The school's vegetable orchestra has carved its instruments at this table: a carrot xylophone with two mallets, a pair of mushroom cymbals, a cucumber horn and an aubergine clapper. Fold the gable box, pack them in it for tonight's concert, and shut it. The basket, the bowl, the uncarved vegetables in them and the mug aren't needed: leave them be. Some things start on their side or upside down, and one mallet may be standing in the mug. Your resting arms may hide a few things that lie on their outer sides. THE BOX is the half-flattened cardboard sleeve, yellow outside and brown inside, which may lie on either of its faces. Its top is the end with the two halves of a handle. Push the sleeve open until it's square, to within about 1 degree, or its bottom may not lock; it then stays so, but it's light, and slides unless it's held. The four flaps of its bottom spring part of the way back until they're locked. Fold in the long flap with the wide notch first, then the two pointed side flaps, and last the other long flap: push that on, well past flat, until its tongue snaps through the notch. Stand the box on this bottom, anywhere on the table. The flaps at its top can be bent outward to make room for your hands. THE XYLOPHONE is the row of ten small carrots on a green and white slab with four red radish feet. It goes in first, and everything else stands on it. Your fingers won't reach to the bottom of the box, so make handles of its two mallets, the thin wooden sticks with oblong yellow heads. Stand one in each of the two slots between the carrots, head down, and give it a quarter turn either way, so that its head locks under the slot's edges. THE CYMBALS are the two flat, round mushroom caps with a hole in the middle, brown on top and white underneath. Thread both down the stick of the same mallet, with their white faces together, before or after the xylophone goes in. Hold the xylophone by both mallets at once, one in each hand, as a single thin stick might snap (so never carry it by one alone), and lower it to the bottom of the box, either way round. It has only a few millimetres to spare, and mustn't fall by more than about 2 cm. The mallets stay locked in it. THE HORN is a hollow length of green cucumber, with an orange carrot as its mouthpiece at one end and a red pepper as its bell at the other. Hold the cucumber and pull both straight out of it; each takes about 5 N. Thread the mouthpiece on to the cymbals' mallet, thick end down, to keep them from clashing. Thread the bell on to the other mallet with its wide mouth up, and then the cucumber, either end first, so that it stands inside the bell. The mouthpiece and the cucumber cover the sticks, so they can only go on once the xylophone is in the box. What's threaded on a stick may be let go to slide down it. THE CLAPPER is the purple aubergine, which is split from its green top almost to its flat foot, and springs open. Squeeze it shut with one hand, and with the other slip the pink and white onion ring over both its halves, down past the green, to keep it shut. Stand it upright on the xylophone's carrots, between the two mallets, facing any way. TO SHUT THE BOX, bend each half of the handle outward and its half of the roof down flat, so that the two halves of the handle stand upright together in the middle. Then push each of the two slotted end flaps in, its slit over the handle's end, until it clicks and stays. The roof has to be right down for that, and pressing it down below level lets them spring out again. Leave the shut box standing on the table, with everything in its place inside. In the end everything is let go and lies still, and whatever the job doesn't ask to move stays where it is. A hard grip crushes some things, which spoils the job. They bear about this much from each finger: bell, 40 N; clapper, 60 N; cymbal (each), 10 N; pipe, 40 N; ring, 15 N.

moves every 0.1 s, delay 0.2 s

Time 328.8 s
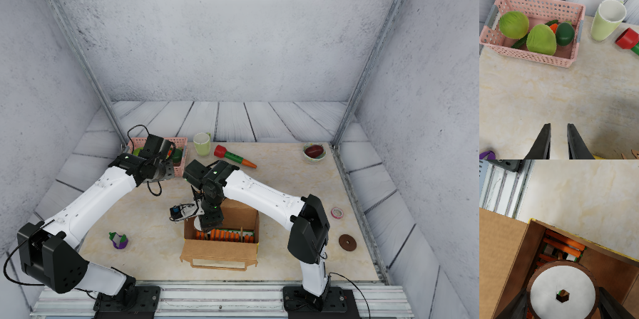C548 R471673335469595492467497595066 L431661378486578561597499523018

hold
R500502500
R500505500
R500508501
R501508502
R500508503
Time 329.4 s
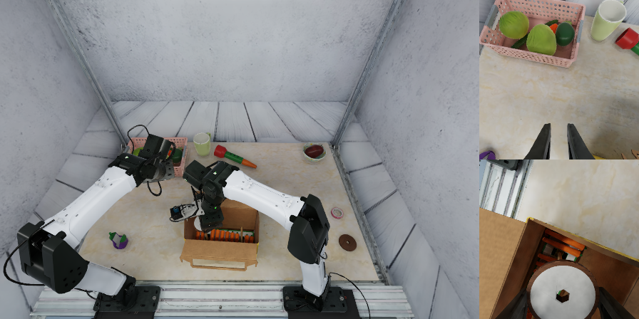C548 R471675335469595492468498595066 L431661378486578561597499523018

R500507503
R499507503
R499506503
R499506503
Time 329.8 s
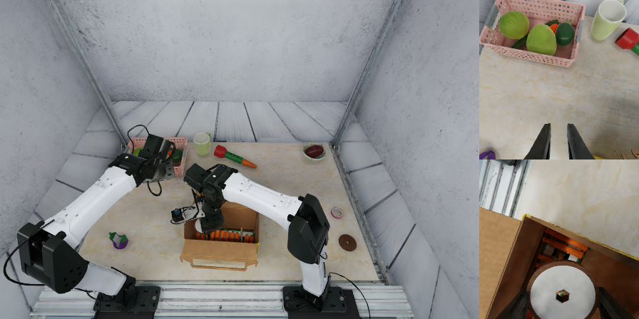C548 R471678335470595492468498595066 L431661378486578561597499523018

R500503503
R500501503
R500498503
R500498502
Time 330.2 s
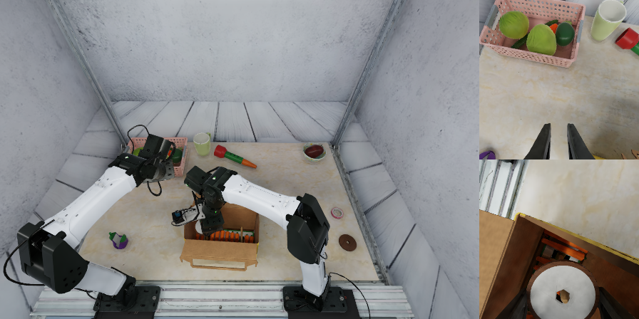C548 R471681335470595492468498595066 L431661378486578561597499523018

R501498501
R501498501
R501498501
R501497501
R501497501
R501497501
R501497500
R500497500
R500497500
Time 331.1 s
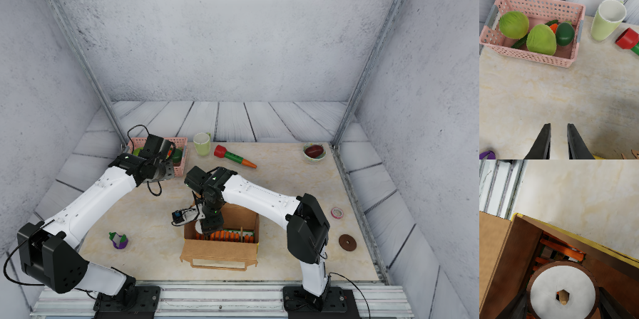C548 R471681335469595492467497595066 L431661378486578561597499523018

R500497500
R500497499500500501511
R500498499500500501511
R500498499500500501506
hold
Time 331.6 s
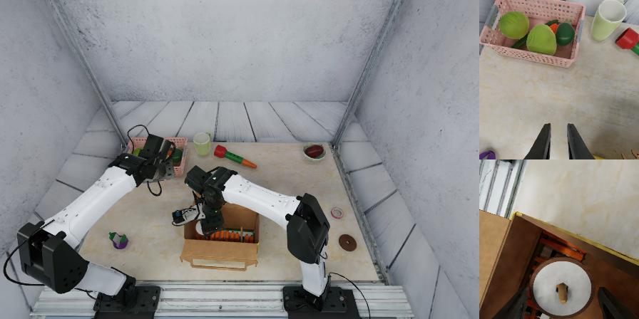C548 R471681335469595492467497594076 L431661378486578561597499523018

hold
hold
R502486500
R504471501
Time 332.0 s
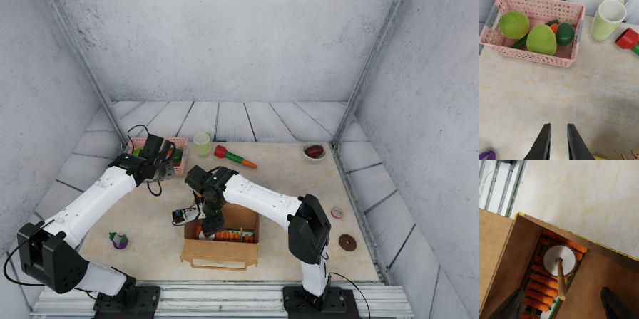C548 R471680335469595492467497594076 L431661378486578561597499523018

R506457501
R508452500
R509470497
R509488495497500496500
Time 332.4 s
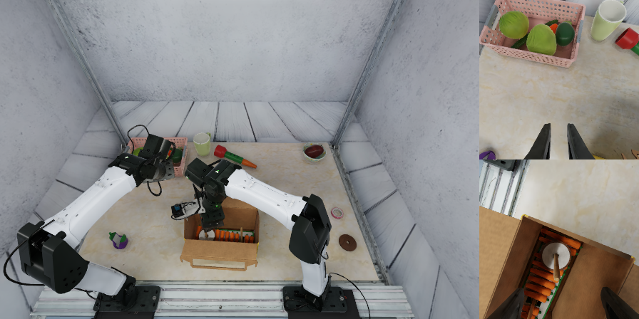C548 R471669337466594495468494594076 L431661378486578561597499523018

R507502494497500495500
R504503496497500497500
R501502499
R500502499
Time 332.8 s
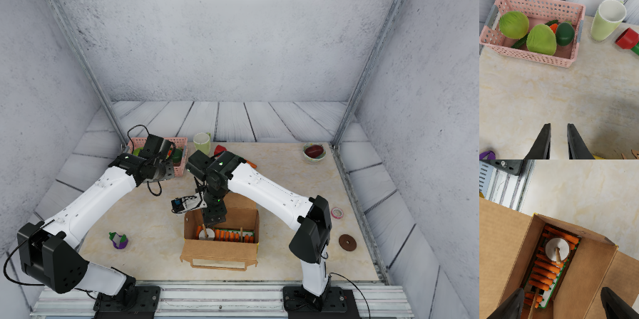C548 R473665336467594493468495595076 L431661378486578561597499523018

R499502500
R498502501
R498502501
R498503501
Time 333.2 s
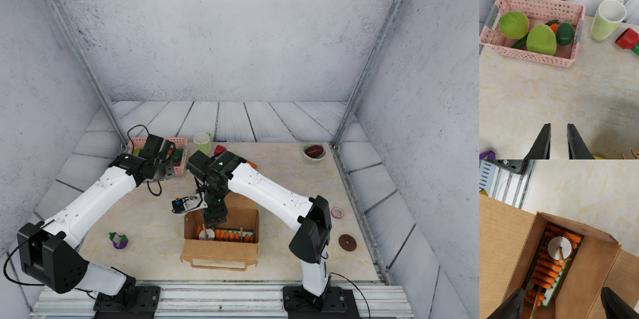C548 R474665335468594493468496595076 L431661378486578561597499523018

R499503501
R499502501
hold
hold
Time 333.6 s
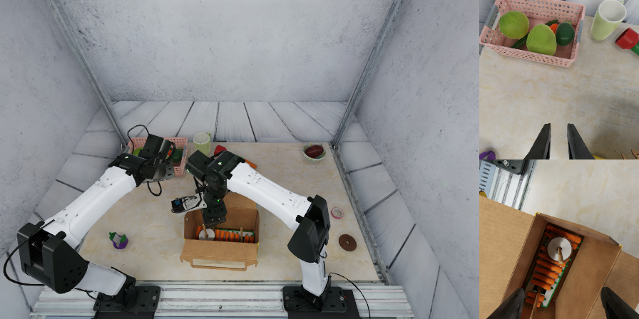C548 R473666336468595492468497595076 L431661378486578561597499523018

hold
R514499499501508499500
R527497499501516499500
R539495498501523499500
R544488501504527500500
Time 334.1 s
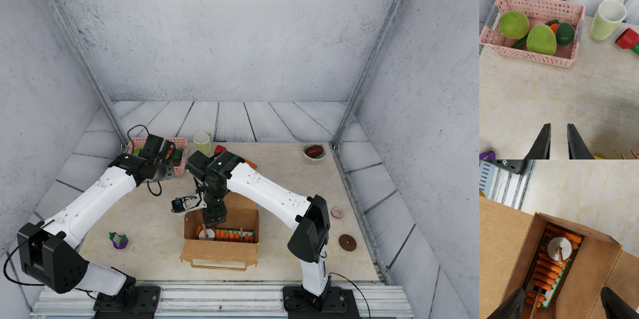C548 R476667335470595491471500596076 L431661378486578561597499523018

R542486503505529501500
R542490504505529500500
R542494504504530500500
R543495504504530499500
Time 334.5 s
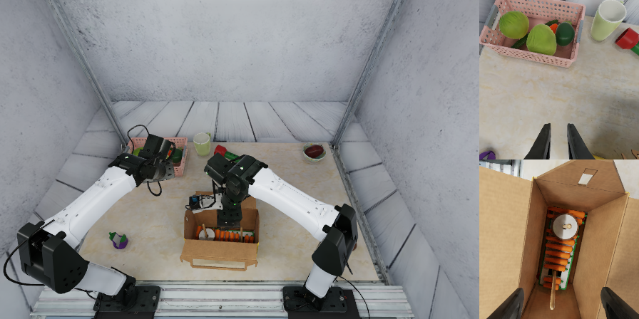C548 R490664334469595500496498600076 L431661378486578561597499523018

R543495504504530500500
R543494504504530500500
R544496503504530500500
R544496502504530500500
